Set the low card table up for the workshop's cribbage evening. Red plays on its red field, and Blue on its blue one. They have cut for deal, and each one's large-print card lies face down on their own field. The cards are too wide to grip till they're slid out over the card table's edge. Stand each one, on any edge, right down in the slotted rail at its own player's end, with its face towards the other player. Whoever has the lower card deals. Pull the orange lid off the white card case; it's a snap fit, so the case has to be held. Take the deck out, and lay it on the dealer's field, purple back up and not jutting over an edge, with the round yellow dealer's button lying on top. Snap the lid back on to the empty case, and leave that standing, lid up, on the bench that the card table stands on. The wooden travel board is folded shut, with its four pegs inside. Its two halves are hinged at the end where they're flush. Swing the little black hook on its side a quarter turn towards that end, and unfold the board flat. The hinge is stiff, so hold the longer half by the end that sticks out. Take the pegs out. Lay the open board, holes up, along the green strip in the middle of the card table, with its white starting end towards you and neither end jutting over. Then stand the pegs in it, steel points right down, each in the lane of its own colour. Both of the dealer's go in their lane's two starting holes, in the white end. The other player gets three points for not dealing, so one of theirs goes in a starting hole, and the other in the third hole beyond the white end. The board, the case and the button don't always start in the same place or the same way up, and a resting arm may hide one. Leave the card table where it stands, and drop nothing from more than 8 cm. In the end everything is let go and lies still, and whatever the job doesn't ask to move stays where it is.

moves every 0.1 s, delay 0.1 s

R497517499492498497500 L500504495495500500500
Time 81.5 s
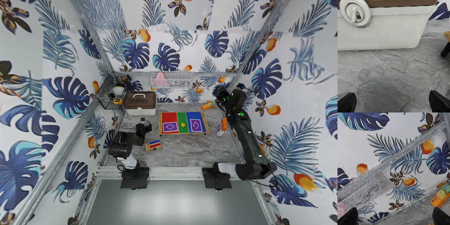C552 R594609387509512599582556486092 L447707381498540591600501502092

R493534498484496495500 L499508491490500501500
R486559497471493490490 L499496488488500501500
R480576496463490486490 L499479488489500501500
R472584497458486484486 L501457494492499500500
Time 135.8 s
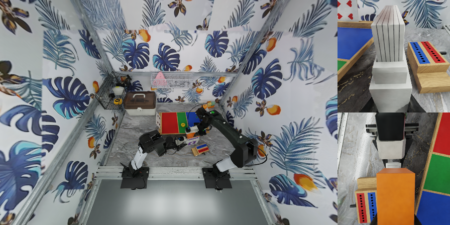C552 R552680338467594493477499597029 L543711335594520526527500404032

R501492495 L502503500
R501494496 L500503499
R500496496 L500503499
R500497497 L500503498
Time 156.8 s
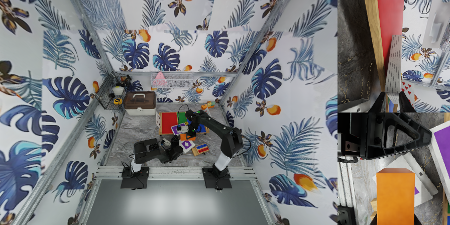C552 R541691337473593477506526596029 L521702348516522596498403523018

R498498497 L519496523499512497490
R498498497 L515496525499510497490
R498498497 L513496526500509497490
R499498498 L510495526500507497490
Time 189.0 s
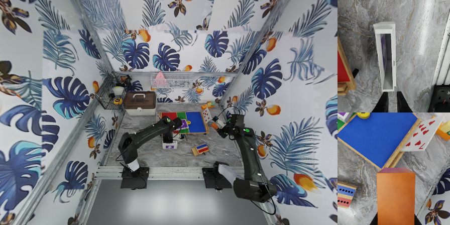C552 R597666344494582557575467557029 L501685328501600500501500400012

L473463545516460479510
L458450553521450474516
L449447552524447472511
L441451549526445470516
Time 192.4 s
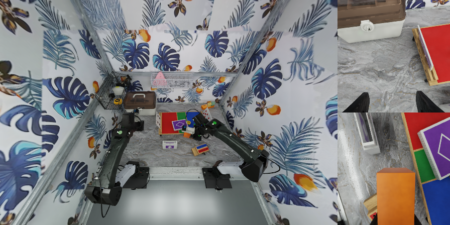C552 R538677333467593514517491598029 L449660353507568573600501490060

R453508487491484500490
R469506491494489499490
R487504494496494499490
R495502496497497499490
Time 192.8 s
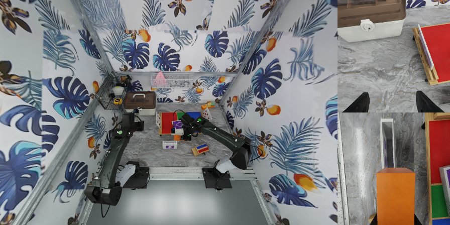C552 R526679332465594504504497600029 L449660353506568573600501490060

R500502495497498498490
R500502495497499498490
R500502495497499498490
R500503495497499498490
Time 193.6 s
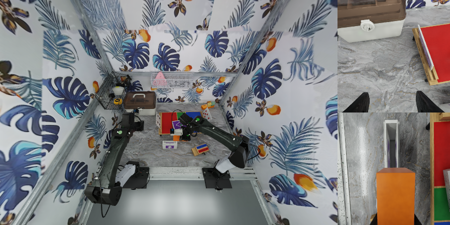C552 R525679331467594501503500600029 L449660353507568573600501490060

hold
hold
hold
R495498501501501500490
R490494502
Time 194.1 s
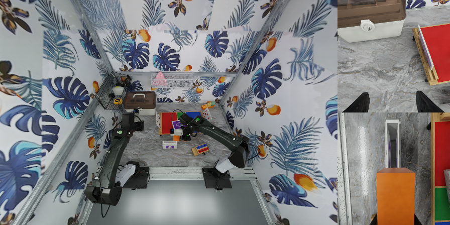C552 R525679331467594501502500600029 L449660353507568573600501490060

R475497505502503502490
R464502508503504503490
R463517507502504502490
R465526508502503501490
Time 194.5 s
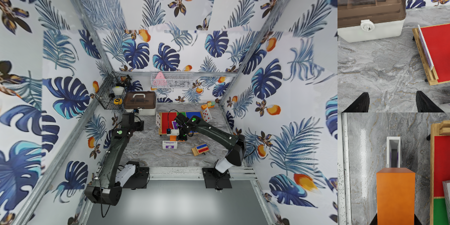C552 R515680330465594500500500600029 L449660353507568573600501490060

R479524506502503500490
R490520503501503498490
R498512503501503499490
R502509503501503498490
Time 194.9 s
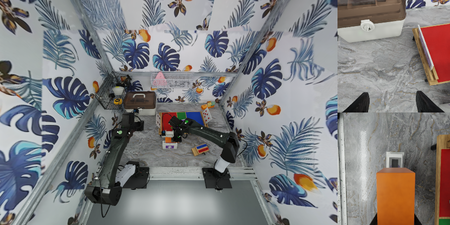C552 R510685330465594500499500600029 L449660353507568573600501490060

R503508503501503498490
R503508503501503498490
R503508503501503498490
R503508503501503498490
R503507502
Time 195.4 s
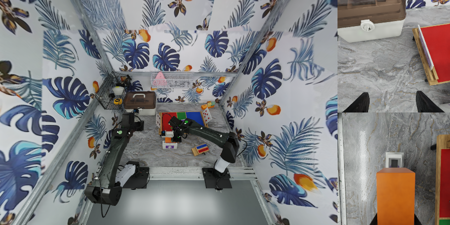C552 R510686330466594500501500600029 L449660353506568573600501490060

R501504502
R500501502
hold
hold
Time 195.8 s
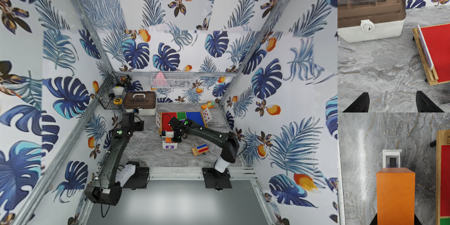C552 R510687331467594502502499600029 L449660353506568573600501490060

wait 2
R502501494494499498490
R503502488489499496490
R499499486482499494490
R494493487477500494490
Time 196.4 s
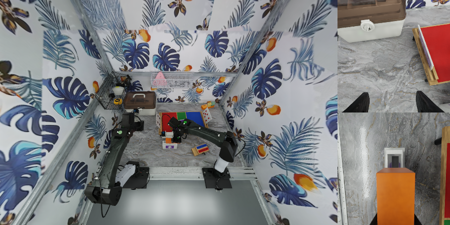C552 R510689330470595497502504600029 L449660353506568573600501490060

R487489494477501496490
R486489498478501496490
R489493501484501498490
R491495502490501500490
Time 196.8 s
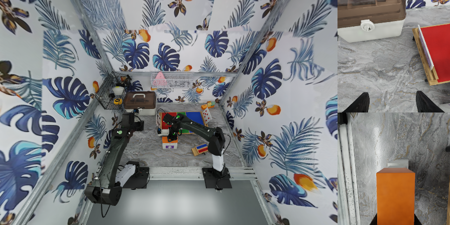C552 R503688332473594481503520598029 L449660353506568573600501490060

R498499499494501500490
R499500499497500501490
R500502499497500501490
R501504498497500501490
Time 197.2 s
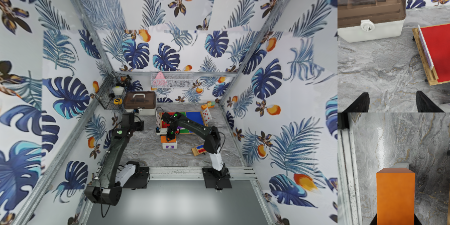C552 R501689333473594478503524597029 L449660353506568573600501490060

R503504497497500500490
R504504496496500500490
R503501497496500500490
R503500497497500500490
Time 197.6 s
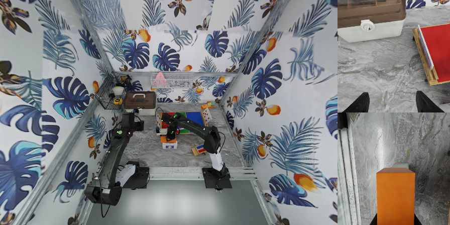C552 R501690333473594478503524597029 L449660353506568573600501490060

R503499497497501500490
R503499497497501500490
R503500497497500500490
R502499498
R502499498
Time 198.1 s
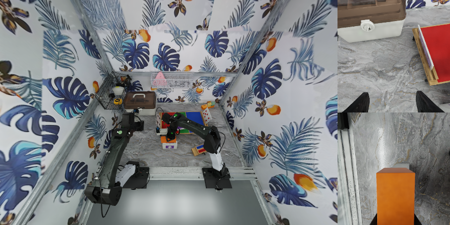C552 R501690333473593476503526597029 L449660353506568573600501490060

R502499498
hold
hold
hold
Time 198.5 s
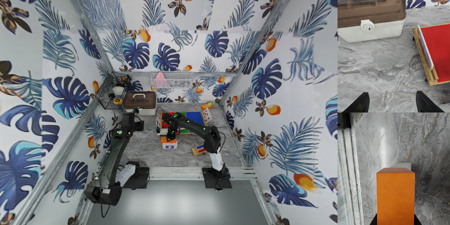C552 R502690332473593475504527596029 L449660353506568573600501490060

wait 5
R499500500
R500500499
R501500498501500501490
R503500496
R505500494
R505497494
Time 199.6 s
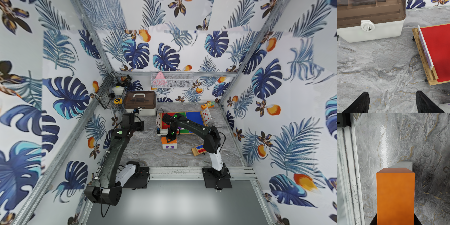C552 R503691331474593474504528596029 L449660353506568573600501490060

R507496492
R506497493
R505497495
R503496497
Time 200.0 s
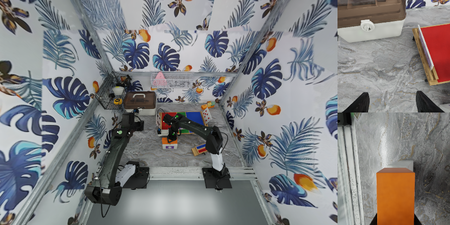C552 R504691330473593475503527596029 L449660353506568573600501490060

R503496497
R503496497
R503496497
R503496497
R503496498
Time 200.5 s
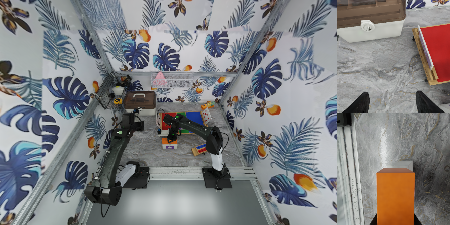C552 R504691330472593475503527596029 L449660353506568573600501490060

R502496499
R501497499
hold
hold
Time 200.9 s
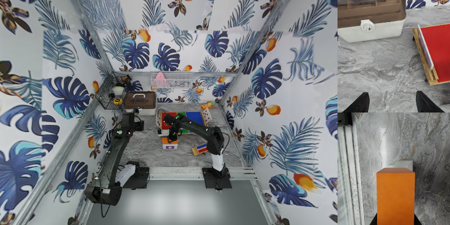C552 R504690330472593476503526596029 L449660353506568573600501490060

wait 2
R498501503502501500490
R496501507505501501490
R494502508510501503490
R493502509514501504490
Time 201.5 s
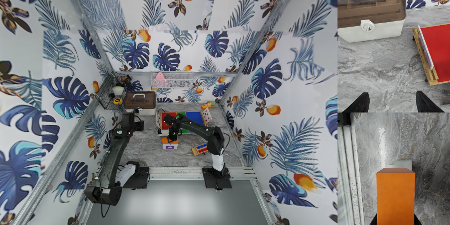C552 R504690330472593477504525597029 L449660353506568573600501490060

R493501508517501506490
R492500510518501506490
R492501509517501507490
R492501508517501506490
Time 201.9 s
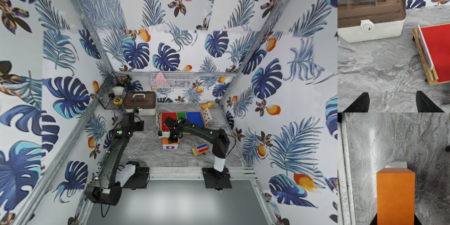C552 R505691329469595492503510600029 L449660353506568573600501490060

R492504506513500505490
R493506504510500504490
R493509504506500503490
R494511504503500502490
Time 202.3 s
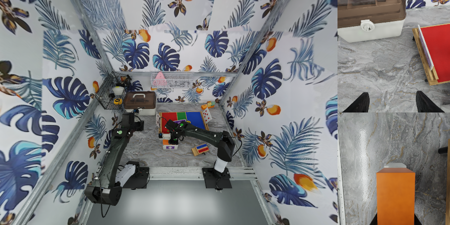C552 R505692329467594500502500600029 L449660353506568573600501490060

R495512503
R496514501499500500490
R496513501
R496512501
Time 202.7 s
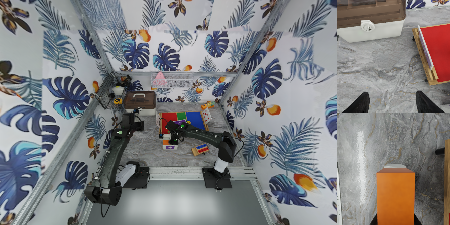C552 R505693329466594502502498600029 L449660353506568573600501490060

R497512501
R497512501
R497512501
R496512501
R497512501
R497510501
R497506501
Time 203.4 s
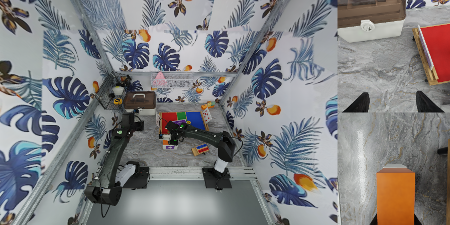C552 R505694329466594502502499600029 L449660353506568573600501490060

R499504501
R499504501
R500504501
R501502499
R503500498499500497490
R503495498
R503490498
